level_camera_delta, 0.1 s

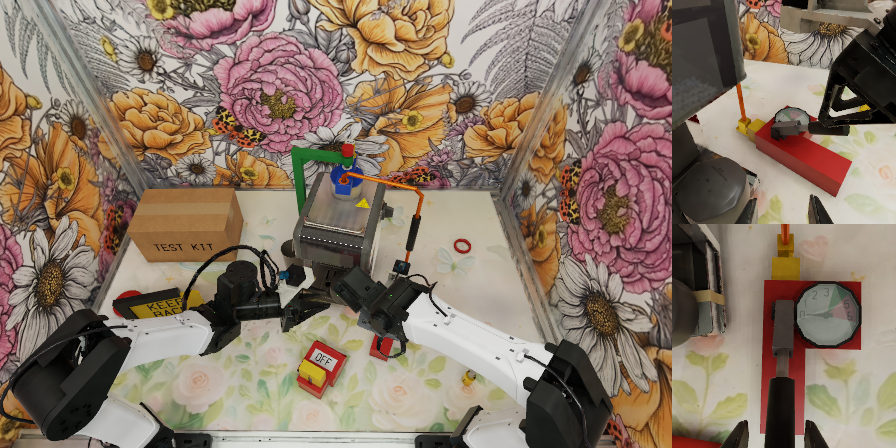R 106 745 357, 16 89 43, 93 1 -37, 32. L -36 716 384, 94 25 22, 23 -1 -97, 30. Camera 883, 0 77 64, 100 1 0

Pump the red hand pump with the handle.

R503495501488503513499 L463481498492479505504
